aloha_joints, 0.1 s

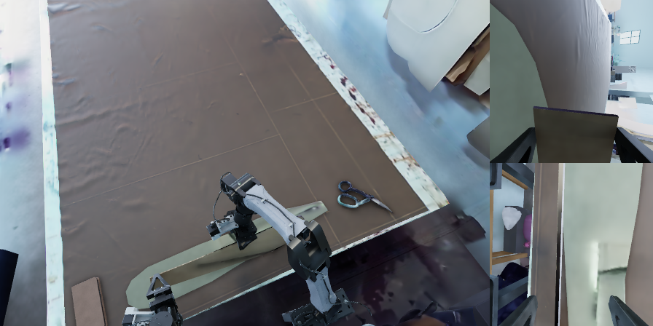R joints 20 119 105 -89 -24 -76, 307 -43 131, -33 33 -88, 94 10 -31, 71. L joints -7 27 8 -3 -11 -87, 259 235 125, 92 8 -39, 39 -11 91, 78. Camera 68 22 1063, 47 -18 -86, -36 -93 0
[-0.130, 0.476, 0.136, -0.056, -0.194, -1.514, 0.84, 0.344, 2.076, 1.839, -1.546, -0.421, -1.320, 0.77]

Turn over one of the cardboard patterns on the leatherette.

[-0.132, 0.476, 0.137, -0.055, -0.209, -1.532, 0.78, 0.355, 2.096, 1.821, -1.555, -0.412, -1.303, 0.76]
